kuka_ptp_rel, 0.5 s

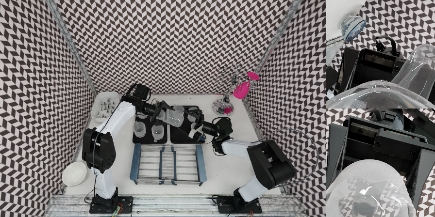R joints 20 94 38 70 -52 -54, 325 -41 259, 28 95 15, 37 -25 89, 91. L joints -20 108 96 -48 66 -71, 349 22 255, -12 -93 -34, 59 -35 73, 73. Camera -112 52 887, 63 0 -78, 0 -100 0

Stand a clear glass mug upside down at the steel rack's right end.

R: PTP_REL {A1 1.09, A2 0.97, A3 1.09, A4 -0.44, A5 1.07, A6 -0.38}
L: PTP_REL {A1 0.07, A2 -0.04, A3 0.28, A4 -0.40, A5 -0.01, A6 0.15}
L: GRIP(32.4)
